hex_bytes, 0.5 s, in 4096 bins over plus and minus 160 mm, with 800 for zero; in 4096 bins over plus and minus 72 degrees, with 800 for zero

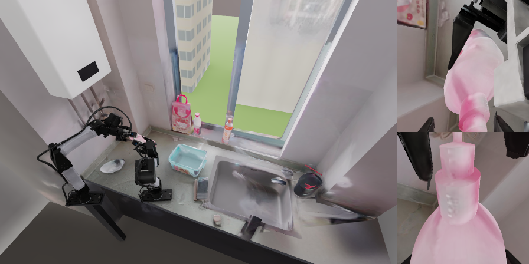R -416 955 892, -67 5 74, 58 -59 56, 70. L -455 876 867, 41 79 46, -16 56 -82, 50. Camera 1165, 0 70 72, 100 0 0

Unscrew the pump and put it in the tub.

7F78097FE7FF7F8804ABC8018118047F880C7BFFFF
